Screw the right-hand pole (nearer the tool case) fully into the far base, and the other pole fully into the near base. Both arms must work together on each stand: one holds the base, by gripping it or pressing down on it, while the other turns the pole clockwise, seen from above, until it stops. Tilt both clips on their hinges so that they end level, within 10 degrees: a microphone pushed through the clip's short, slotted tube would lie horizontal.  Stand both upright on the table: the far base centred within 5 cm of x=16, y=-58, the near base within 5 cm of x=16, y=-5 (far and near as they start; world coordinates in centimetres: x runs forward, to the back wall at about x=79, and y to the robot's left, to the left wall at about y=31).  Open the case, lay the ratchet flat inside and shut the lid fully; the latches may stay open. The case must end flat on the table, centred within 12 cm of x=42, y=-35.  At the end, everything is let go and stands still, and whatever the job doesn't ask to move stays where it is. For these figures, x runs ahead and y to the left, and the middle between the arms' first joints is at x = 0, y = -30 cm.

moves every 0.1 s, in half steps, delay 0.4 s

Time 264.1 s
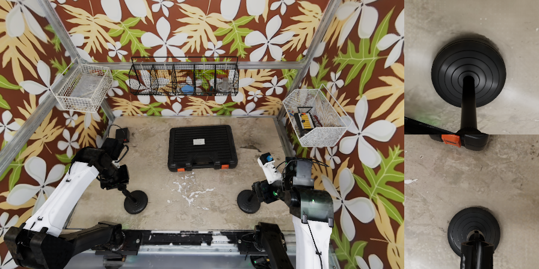C552 R552658315483585550595500531074 L412681325498600506592499539036

R502492499 L498500511507498503490
R502492499 L500500510507498503490
R502492499 L500500510507500503490
R502492499 L500500510506500501490
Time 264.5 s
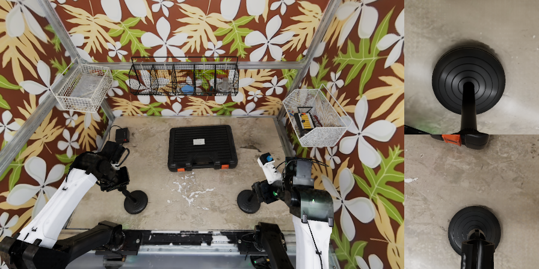C552 R552658314483585549595500532074 L412681325495599513592499539036

R502492499 L499500508
R504492499 L499500508
R504492499 L501500509
R502492499 L501500509
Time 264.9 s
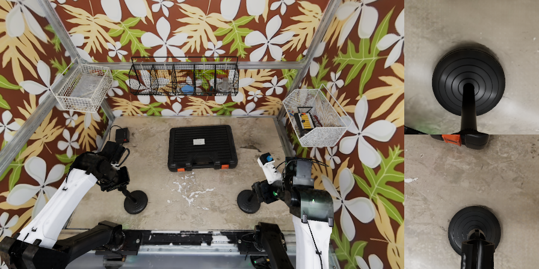C552 R552658314483585549595500532074 L412681325494599514592500540036

R502492499 L501500509
R502492499 L501500509
R502492499 L501500509
R502492499 L501500509
R502492499 L499500508
R504492499 L499500508
R502492499 L500498507
R502492499 L502498506
R502492499 L502498506
R504492499 L500498507
R504492499 L500498507
R502492499 L500498507
R502492499 L499500506
R502492499 L499500506
R502492499 L501500504
R502492499 L500498503
R502494499 L500498503
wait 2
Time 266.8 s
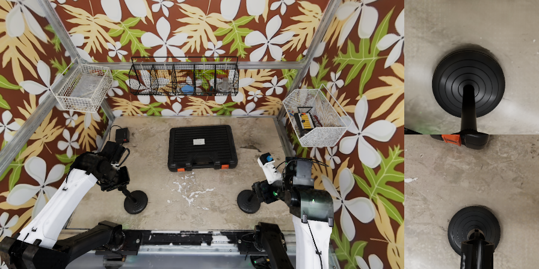C552 R552658314483585549595500532074 L412681325494599515592500540036

hold
hold
hold
hold
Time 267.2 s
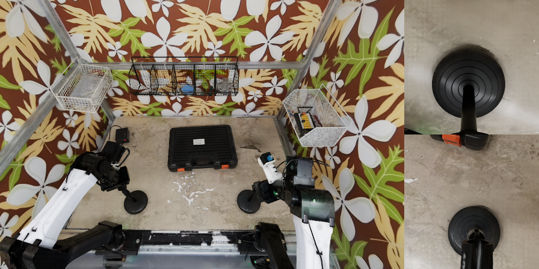C552 R552657314483585549595500532074 L412681325494599515592500540036

hold
L501500502503500500540
L501500502503500500540
L500500500501500502525
hold
L502504499
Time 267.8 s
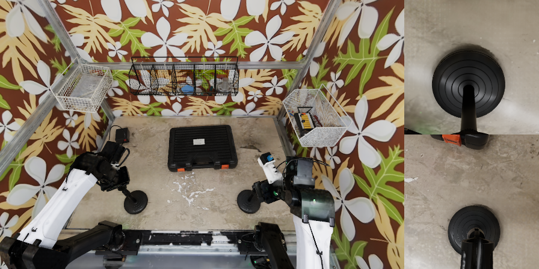C552 R552657314484586549595500532074 L412681325494599515592500540043

L503504498
L503504498
L503504498
L504492495505502496500
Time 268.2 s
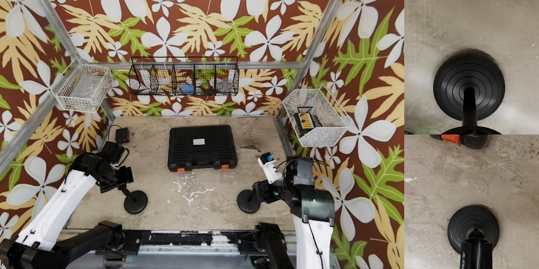C552 R553657314484586549595500532074 L412680326493598517592500540075

L506482491511502495500
L508464487520504490500
L510454483525508490500
L513442481531510488500
L516434481532512487500
L518428480534512485500
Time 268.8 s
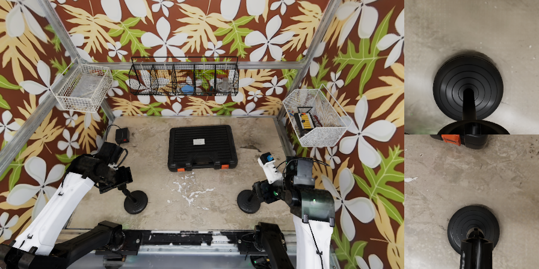C552 R553657314484586549595500532074 L411678325494597522592497539075

L519426482534514485500
L518436484529514486500
L518442487525512487500
L515464494513510491500
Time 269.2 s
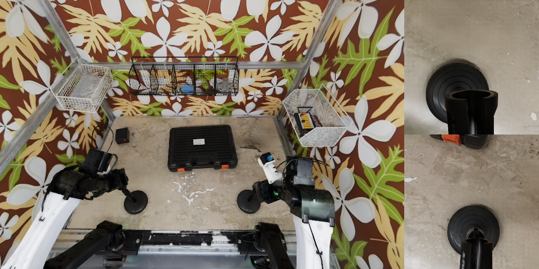C552 R553657314484586549595500532074 L412669322499592540593486535075

L516480498505508494500
L514490499501508494500
L513492501499506496500
L511492502499506496500
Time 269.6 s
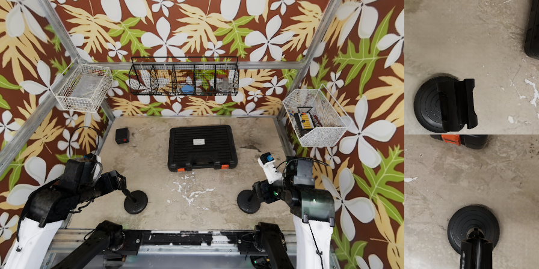C552 R553657314484586549595500532074 L413659319506583556593475527075

L511492502499506496500
L511490502501504494500
L511490502501504494500
L511490502501504494500
